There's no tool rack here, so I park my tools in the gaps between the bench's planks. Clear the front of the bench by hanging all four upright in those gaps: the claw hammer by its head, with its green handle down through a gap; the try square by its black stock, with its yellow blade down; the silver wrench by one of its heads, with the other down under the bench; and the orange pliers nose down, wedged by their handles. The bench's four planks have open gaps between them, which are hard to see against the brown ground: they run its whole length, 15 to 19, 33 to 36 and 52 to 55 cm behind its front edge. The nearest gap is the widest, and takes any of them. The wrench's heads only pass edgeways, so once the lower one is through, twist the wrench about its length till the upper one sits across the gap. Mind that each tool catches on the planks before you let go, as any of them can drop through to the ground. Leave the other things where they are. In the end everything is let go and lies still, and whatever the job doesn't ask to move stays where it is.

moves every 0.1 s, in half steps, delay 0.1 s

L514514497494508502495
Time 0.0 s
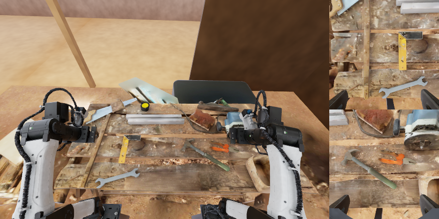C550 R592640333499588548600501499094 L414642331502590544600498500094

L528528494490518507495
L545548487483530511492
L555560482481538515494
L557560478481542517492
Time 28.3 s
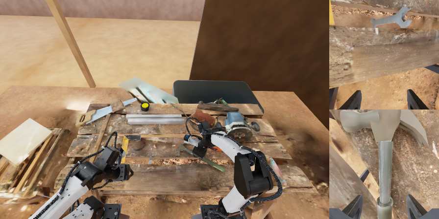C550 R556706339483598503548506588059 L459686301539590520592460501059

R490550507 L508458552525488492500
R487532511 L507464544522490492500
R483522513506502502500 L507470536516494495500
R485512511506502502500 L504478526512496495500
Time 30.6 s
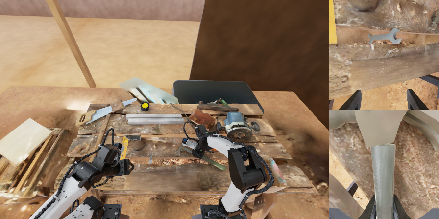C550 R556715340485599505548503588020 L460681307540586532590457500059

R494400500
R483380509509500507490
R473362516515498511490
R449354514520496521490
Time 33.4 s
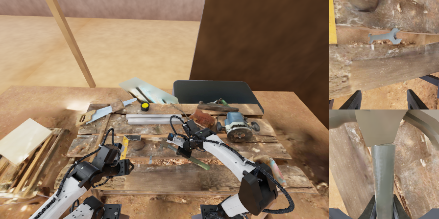C550 R524685330457590504536512593020 L460681307540586532590457501059

R429360521534488552490
R441364522533490546490
R448368524533492544490
R425352518534488554490
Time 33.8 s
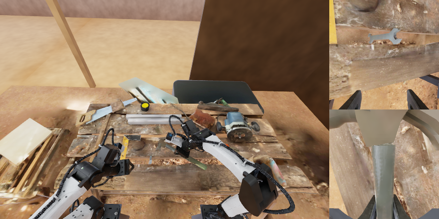C550 R521684330453588505534513593020 L460681307540586532590457501059

R425354518534488554490
R431360517534488550490
R433368515530488548490
R419366512530486554490
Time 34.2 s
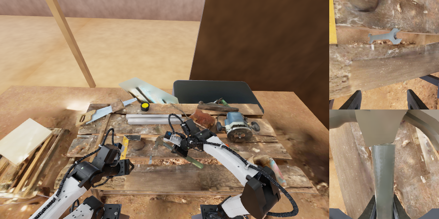C550 R516679330445583508531512594020 L460681307540586532590457501059

R425372512528486550490
R408360509530482560490
R424368510530484554490
R429370511530486552490
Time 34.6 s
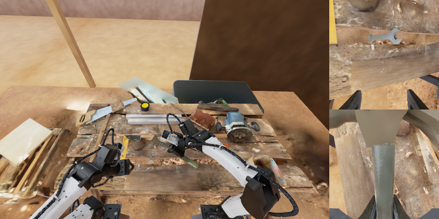C550 R510676330438578508528513595020 L460681307540586532590457501059

R416368508530482558490
R426374507528484554490
R410370505531478562490
R424380504528480556490
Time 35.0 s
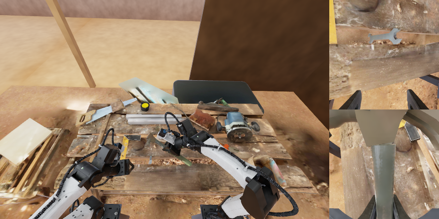C550 R503671330430571509524512596020 L460681307540586532590457501059

R416388502526478560490
R416398500526476560490
R416404502524476558490
R430408503524478550490
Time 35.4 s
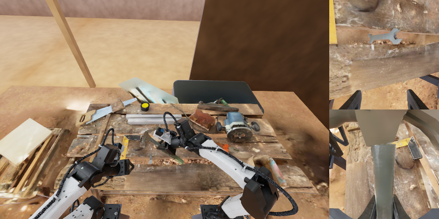C550 R495667330420560508518511598020 L460681307540586532590457501059

R438410505524480548490
R444412504526480548490
R446414502526480548490
R448416500525480546490
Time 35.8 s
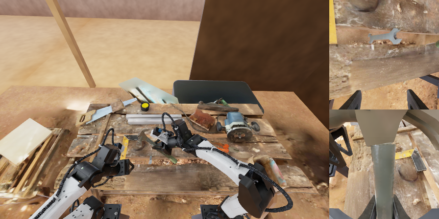C550 R489667330415552506513511599020 L460681307540586532590457501059

R454414499523480542490
R456412497525480540490
R458412497525480542490
R458414495525480542490
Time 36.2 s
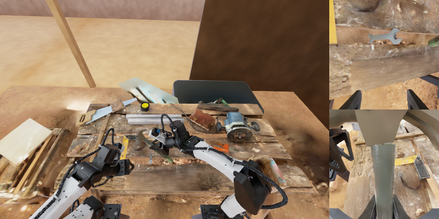C550 R486667331411546504510511599020 L460681307540586532590457501059

R462416495525482540490
R468416496525484536490
R474414498524486532490
R478412498522486530490
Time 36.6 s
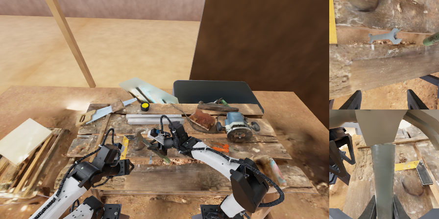C550 R483668330409542502507511599020 L460681307540586532590457501059

R480414497522486530490
R480416497522486530490
R480418499522488528490
R484426503522492524490
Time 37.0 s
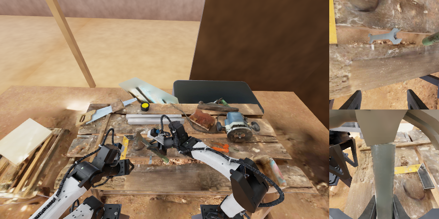C550 R482666329408539500504510599020 L460681307540586532590457501059

R486436505520496521490
R491446509517498517490
R493454509515500511490
R496464506511502507490
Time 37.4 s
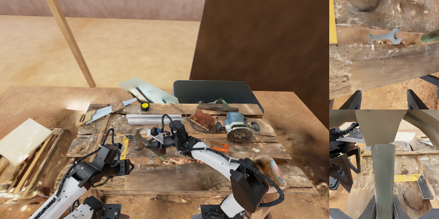C550 R481661329405532498500505600020 L460681307540586532590457501059

R498474506508502505490
R502484502
R502490500
R504494500
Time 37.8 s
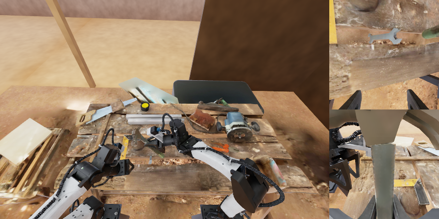C550 R480658330404529499499502600020 L460681307540586532590457501059

R502498500
R502502502
R502506502
R500508502
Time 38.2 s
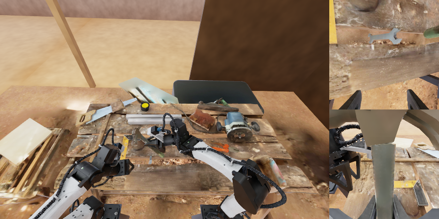C550 R480656330404528499499501600020 L460681307540586532590457501059

R500506502
R500506502
R500506502
R500506502
R500506502
R512528501
R522550498496498500490
R532572496
R537586489494494502490
R532562494496494502490
R518534497498494504490
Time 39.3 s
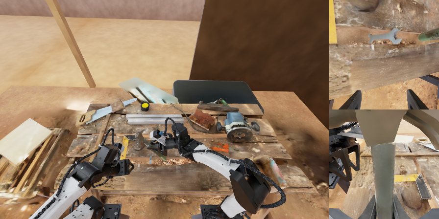C550 R484665329404529500500503600020 L460681307540586532590457501059

R508514495500492506490
R506516494500492504490
R507522491498492502490
R508526493496494500490
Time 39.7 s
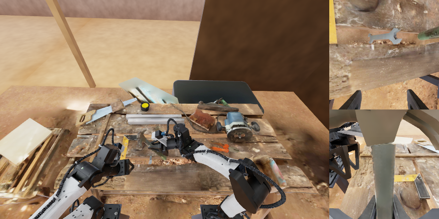C550 R484664329404527500500501600020 L460681307540586532590457501059

R508528493496496498490
R506526496494498496490
R510536499
R514546501
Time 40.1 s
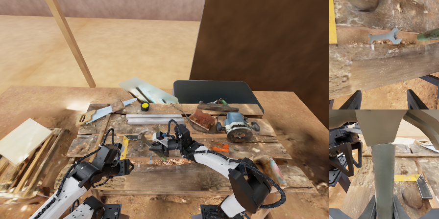C550 R485666328403526497498501600020 L460681307540586532590457501059

R518556503
R520562503
R522570502
R526574502
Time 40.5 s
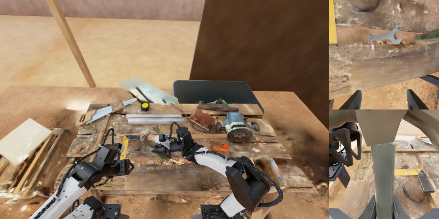C550 R489673328404527498498502600020 L460681307540586532590457501059

R530582502
R534586500
R530578498
R528574496 L521490518
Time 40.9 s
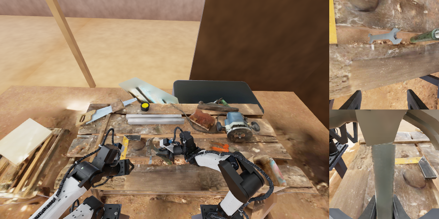C550 R495685329404528498499503600020 L460681307540586532590457501059

R528574496 L543478535
R522558492502494502490 L545474537
R520550493 L555470544504498496500
R515542491 L560466550508496495500
